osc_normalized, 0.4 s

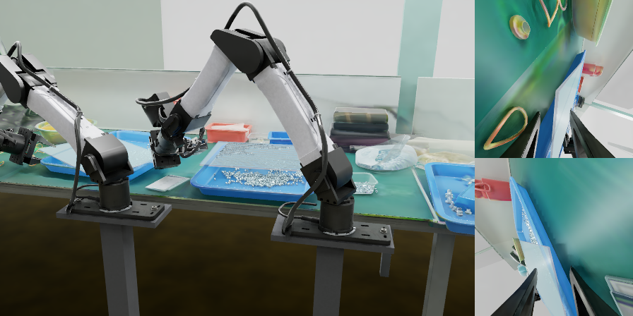R 294 249 40, 65 47 -59, -48 -34 -81, 45. L 293 593 32, 78 -44 -45, 41 -20 89, 41. Camera -807 -226 418, 93 22 -30, 23 -97 0

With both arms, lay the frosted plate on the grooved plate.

[0.000, 0.000, 0.000, 0.000, 0.000, 0.000, 0.03, 0.001, 0.004, -0.002, 0.005, -0.001, -0.005, 0.11]
